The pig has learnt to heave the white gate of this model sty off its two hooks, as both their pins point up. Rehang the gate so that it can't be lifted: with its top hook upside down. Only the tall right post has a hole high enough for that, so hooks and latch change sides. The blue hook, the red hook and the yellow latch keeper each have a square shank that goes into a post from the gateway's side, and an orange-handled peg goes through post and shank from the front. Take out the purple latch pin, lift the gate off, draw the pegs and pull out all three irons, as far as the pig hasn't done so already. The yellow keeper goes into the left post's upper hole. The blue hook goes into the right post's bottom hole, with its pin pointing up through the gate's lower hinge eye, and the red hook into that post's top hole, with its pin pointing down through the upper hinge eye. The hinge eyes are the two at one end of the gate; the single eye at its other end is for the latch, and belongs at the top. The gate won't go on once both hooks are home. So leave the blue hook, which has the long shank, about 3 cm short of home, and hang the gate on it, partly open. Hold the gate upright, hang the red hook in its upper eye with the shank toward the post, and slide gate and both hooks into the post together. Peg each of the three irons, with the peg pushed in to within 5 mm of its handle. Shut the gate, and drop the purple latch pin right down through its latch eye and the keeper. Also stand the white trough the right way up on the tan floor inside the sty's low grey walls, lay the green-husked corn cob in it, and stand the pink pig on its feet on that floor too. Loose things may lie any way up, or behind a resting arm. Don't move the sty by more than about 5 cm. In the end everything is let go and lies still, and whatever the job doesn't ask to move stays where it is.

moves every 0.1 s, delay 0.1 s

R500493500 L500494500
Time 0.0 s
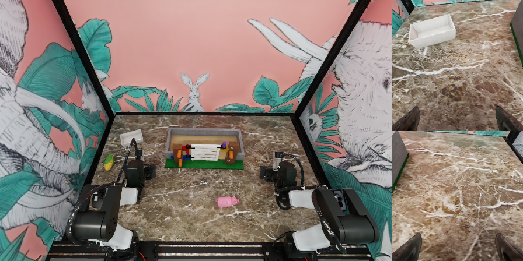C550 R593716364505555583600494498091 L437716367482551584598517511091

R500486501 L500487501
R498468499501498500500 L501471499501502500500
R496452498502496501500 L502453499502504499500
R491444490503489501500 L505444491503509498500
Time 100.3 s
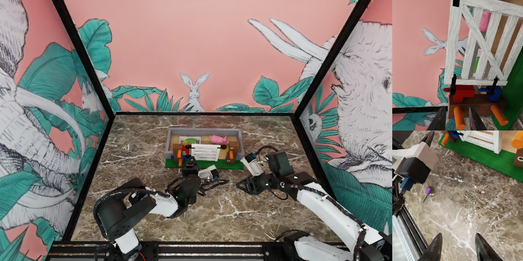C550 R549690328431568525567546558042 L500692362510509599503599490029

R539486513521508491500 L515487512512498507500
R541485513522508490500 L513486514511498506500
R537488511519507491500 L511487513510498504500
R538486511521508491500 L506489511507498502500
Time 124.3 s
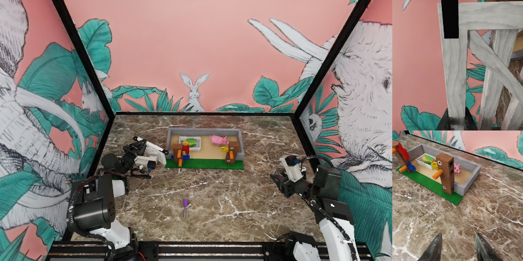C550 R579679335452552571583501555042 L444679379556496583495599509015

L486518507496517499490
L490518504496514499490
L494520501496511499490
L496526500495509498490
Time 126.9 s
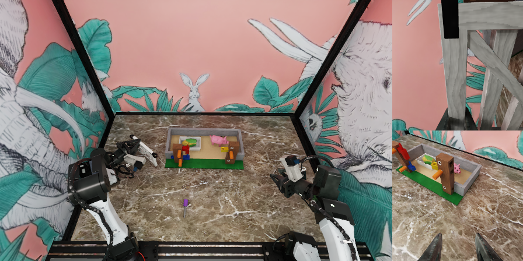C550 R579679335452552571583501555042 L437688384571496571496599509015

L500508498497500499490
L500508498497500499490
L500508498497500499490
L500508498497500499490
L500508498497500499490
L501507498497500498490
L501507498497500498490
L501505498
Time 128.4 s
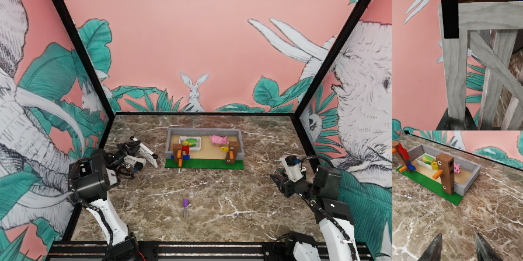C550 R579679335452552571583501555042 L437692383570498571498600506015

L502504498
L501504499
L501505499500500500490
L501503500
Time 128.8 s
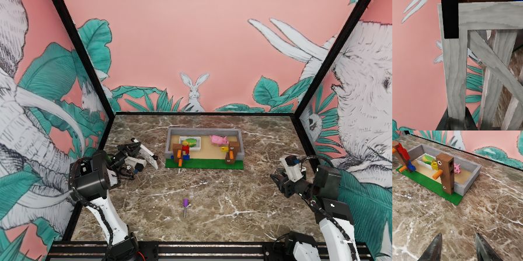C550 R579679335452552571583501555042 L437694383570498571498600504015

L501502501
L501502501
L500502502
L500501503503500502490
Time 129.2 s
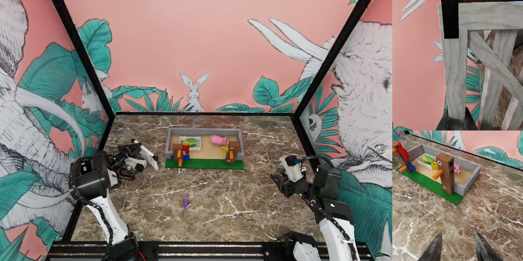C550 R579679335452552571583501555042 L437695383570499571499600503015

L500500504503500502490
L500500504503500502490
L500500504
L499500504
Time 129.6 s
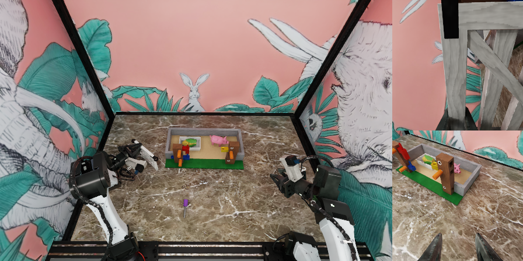C550 R579679335452552571583501555042 L437696383571498571498600504015

L499500504
L499500504
L499500504
L499499504
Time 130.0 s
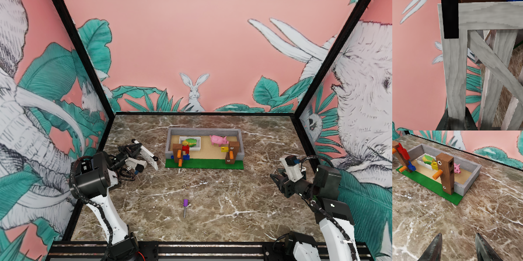C550 R579679335452552571583501555042 L437696383571498570498600505015

L500500500500500500490
L500500500
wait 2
L500500500500500500514
L500500500500500500510
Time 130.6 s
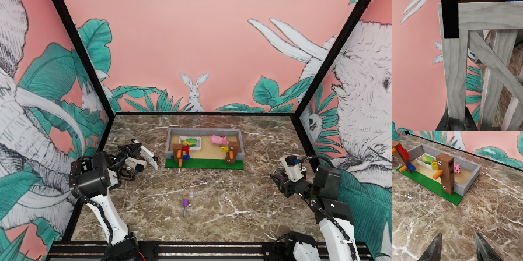C550 R579679335452552571583501555042 L437696384571498570497600505015

L500500500500500500509
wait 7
L497500496500501500500
L493500492500503500500
L490500488500504500500
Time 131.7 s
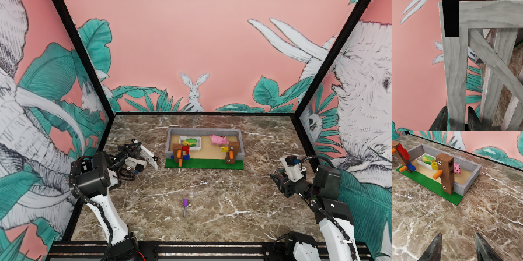C550 R579679335452552571583501555042 L436696383571498570497600505025

L490500486500505500500
L495500488500505500500
L498500489500506500500
L499500489500506500500
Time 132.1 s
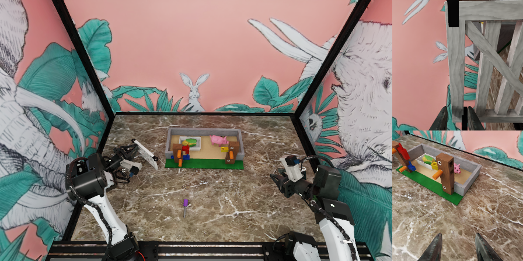C550 R579679335452552571583501555042 L432696380573498569498600506025

L497500489500505500500
L496500490500505500500
L497500491500505500500
L498500491500505500500
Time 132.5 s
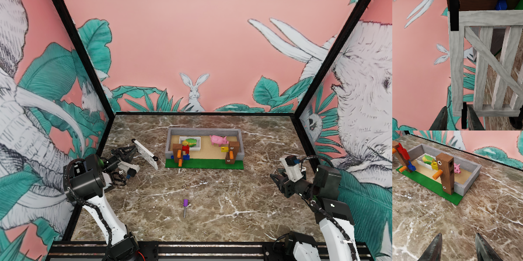C550 R579679335452552571583501555042 L431696378575498566498600506025

L499500493500504500500
L500500495
L501500497
L502500498
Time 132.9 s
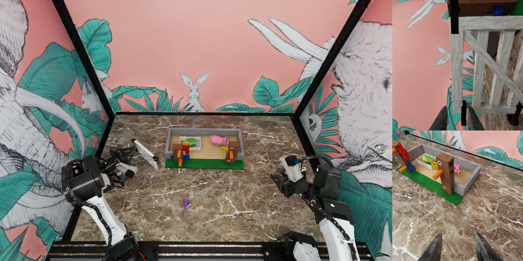C550 R579679335452552571583501555042 L430696377576498565498600506025

hold
hold
hold
L502497496499498498530
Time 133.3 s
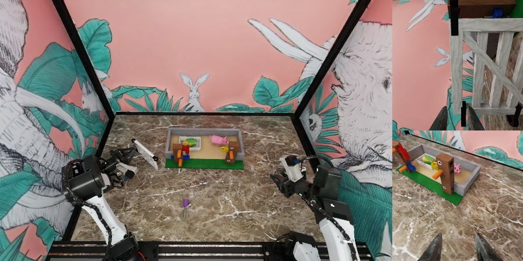C550 R579679335452552571583501555042 L431696376577498564498600506025

L504495494497496497530
L509489486494492493516
L513482480491488489500
L515471477491484487500
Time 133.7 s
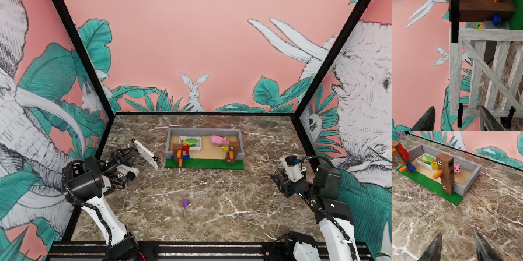C550 R579679335452552571583501555042 L433696372573498568504600499054

L514466478491481486500
L515468479490480485500
L513472480489479484500
L511479482486479482500
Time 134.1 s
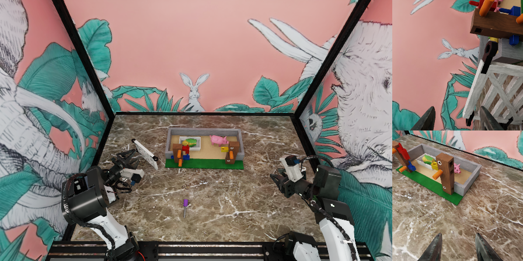C550 R579679335452552571583501555042 L439685363562495579515599494054

L509485484485479481500
L509492489483479480500
L510499492481478479500
L510504497480477478500
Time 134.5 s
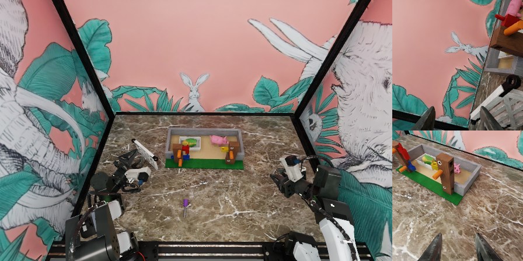C550 R579679335452552571583501555042 L446675357548493587530595491054

L509508499478476478500
L506512500477474478500
L503511501477473479500
L501504502480472480500
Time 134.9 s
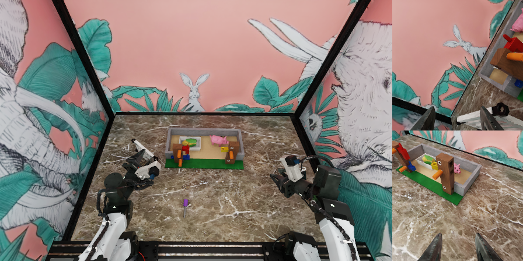C550 R579679335452552571583501555042 L456675355535502594549585480054

L500496502483471482500
L503497502484471482500
L505499502485470482500
L509506503487471483500
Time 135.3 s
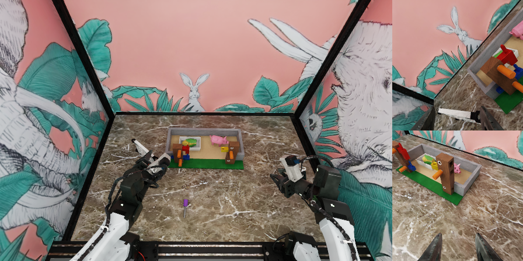C550 R579679335452552571583501555042 L465674355520515597566571476054

L513513504488471484500
L506510503493475487500
L508507503496476487500
L512501504498476485500
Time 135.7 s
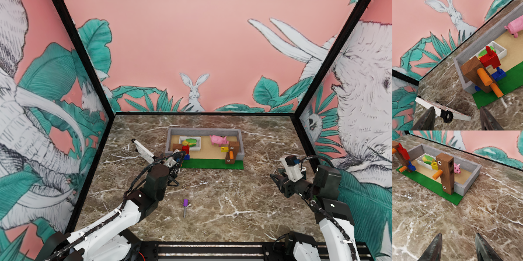C550 R579679335452552571583501555042 L473683356503530595576561478054

L517500505499479486500
L520504506498480486500
L519508506498479486500
L513505505499483489500
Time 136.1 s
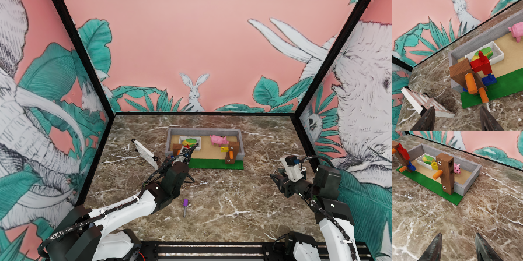C550 R579679335452552571583501555042 L483687358493537593585551486054

L508506508500486491500
L501506513501487493500
L501502512502490495500
L497501514502492497500
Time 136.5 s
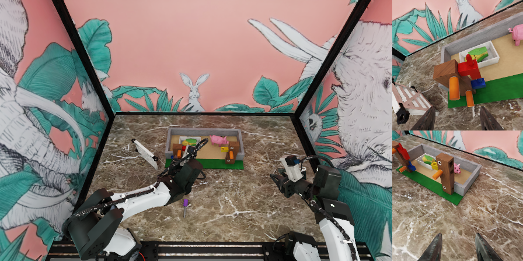C550 R579679335452552571583501555042 L488693361487542590589545492054

L492497516504494497500
L492496518504495498500
L496496517504497498500
L500493515505499498500
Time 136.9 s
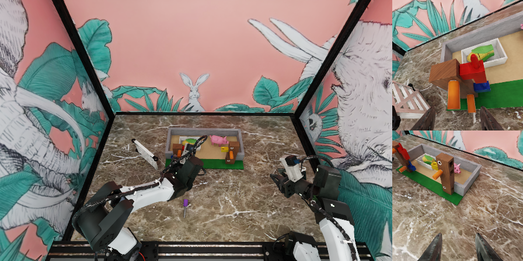C550 R579679335452552571583501555042 L485696365483543589589545496054

L501491514505499498500
L501491514505499498500
L501491512504500498500
L501491512504500498500
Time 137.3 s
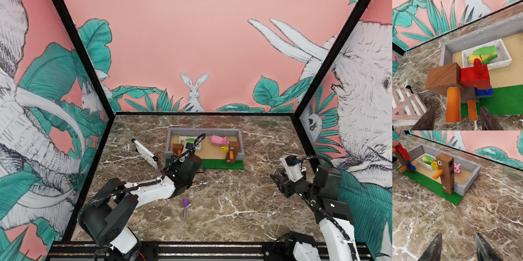C550 R579679335452552571583501555042 L485697368482542589589545497054

L501491512504500498500
L501490510504500498500
L502490507504500498500
L502488505505500499500
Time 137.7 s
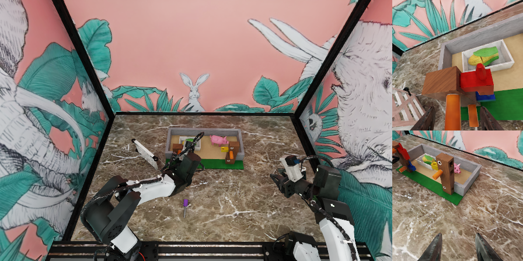C550 R579679335452552571583501555042 L484698370483543589590544496054

L502488505505499499500
L501489504504499499500
L501490504504499499500
L501489504504499499500
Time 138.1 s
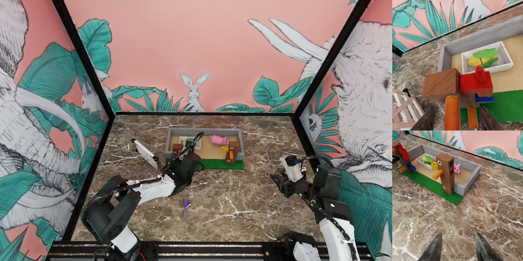C550 R579679335452552571583501555042 L485698370484542589590544496054

L501489504504499499500
L501489504504499499500
L501489504504499499500
L501489504504499499500
L500490503503499499500
L499492502
L498495501
L498495501
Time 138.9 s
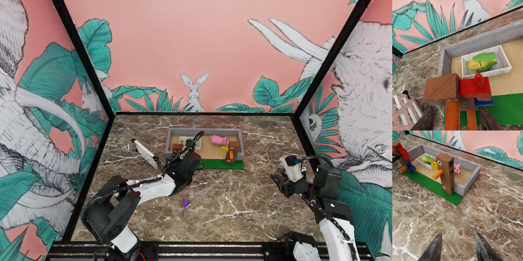C550 R579679335452552571583501555042 L485696371484540590590543497054

L498495501
L498495501
L498496500
L498496500
L498496500
L498496500
L498496500
L498496500
L498497500
L498497500
L498498500
L499498500
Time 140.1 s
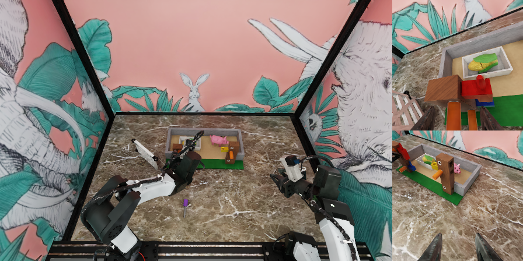C550 R579679335452552571583501555042 L485695371483540590590543498054

L499498500
L499498499
L499498499
L499498499
L499498500
L499498500
L499498499
L499498499
L499498500
L499498499
L499498499
L499498499
L499498499
L499498500
L499498500
hold
L499498500
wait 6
L500501499500500501460
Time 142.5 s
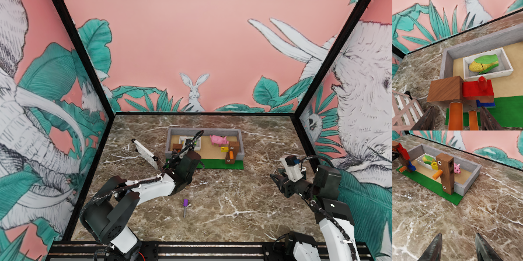C550 R579679335452552571583501555042 L485695371483539590590543498054

L500501499500500501460
L500501499500500500464
L501502499500501500484
L501502499500501500486
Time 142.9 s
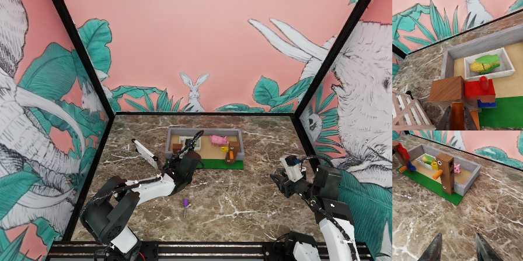C550 R579679335452552571583501555042 L484695371482539590590543499015

L501502499500501500486
L501502499500501500486
L501502499
L501502499
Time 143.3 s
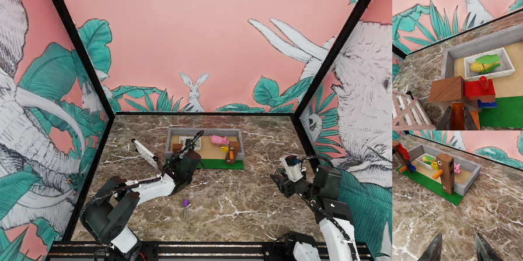C550 R579679335452552571583501555042 L484695371482539590590544498015

L501502499
L501502499
L501502499
L501502499
L501502499
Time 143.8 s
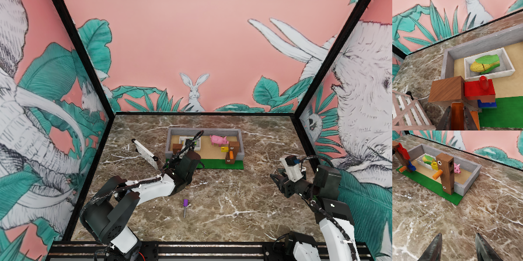C550 R579679335452552571583501555042 L484695371483539591590544499015

L501501499
L501501499
L501501499
L501501499
L501501499
L501501499
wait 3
L500501497
L500501494
L500501493
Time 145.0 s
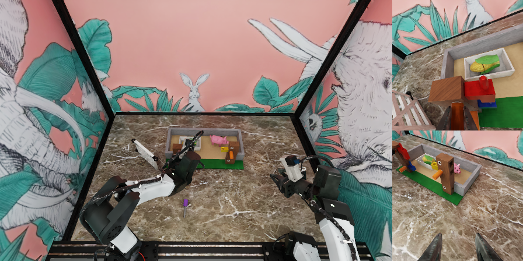C550 R579679335452552571583501555042 L484695371483539591590543498015

L500501491
L500502490
L499502491
L499501490
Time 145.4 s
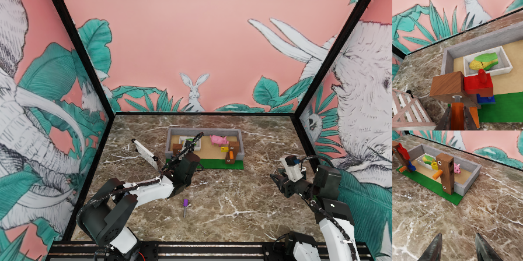C550 R579679335452552571583501555042 L484695369484539591590543497015

L499502489
L499502490
L499501490
L499501490
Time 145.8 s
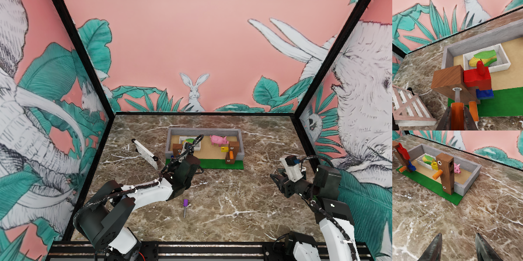C550 R579679335452552571583501555042 L484695367484539591590543497015

L499502490
L500501490
L499502489
L498502491
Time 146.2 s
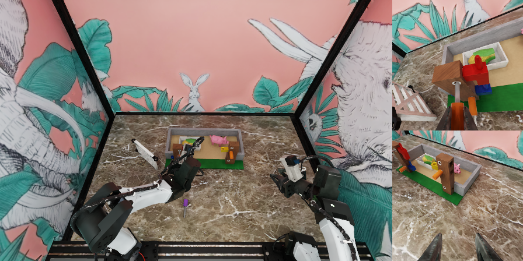C550 R579679335452552571583501555042 L485695364485539591590543497015

L497502493
L495503496499497501490
L495504497499497502490
L495504497499497502490
